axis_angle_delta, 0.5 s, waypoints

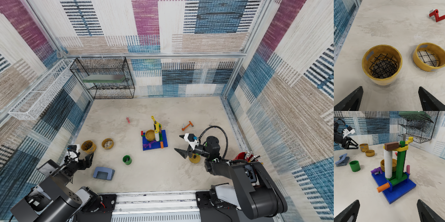R 256 -129 128, 42 89 -14, 90 -43 -2, 81. L 233 422 53, 84 -6 -54, -6 -100 1, 81. Camera -45 -60 794, 62 -1 -78, -3 -100 -1

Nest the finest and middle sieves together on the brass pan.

right position: 0.0 0.0 0.0; rotation: -0.04 -0.04 1.00 0.1; gripper: 8.2
left position: 0.6 1.1 -0.5; rotation: 0.27 -0.48 0.83 4.0; gripper: 8.2
